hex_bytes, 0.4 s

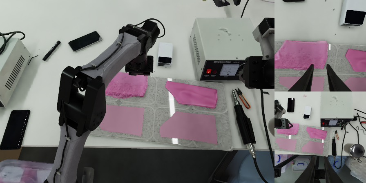R 279 379 270, -1 86 51, 100 1 0, 22. L 11 610 448, 5 98 21, 100 -4 -5, 34. Camera 701, 0 86 51, 100 0 0

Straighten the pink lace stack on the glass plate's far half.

800800800800800800C2B83888087F80A7DD813A1D
